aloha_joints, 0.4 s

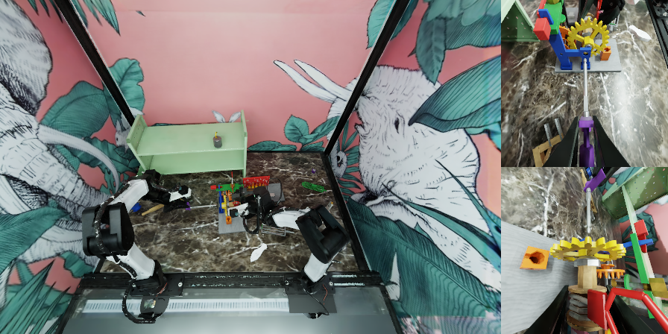R joints 34 99 43 24 -24 -68, 320 0 82, 40 77 -50, 71 9 70, 48. L joints 8 98 67 -61 44 94, 304 230 109, 8 -70 -71, -99 -11 0, 17. Camera -106 -46 891, 63 -2 -77, -1 -100 2
[0.148, 1.705, 1.162, -1.067, 0.772, 1.642, 0.19, 0.601, 1.725, 0.743, 0.414, -0.427, -1.191, 0.51]

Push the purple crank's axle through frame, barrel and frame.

[0.148, 1.705, 1.162, -1.067, 0.772, 1.642, 0.00, 0.592, 1.769, 0.747, 0.458, -0.424, -1.195, 0.05]
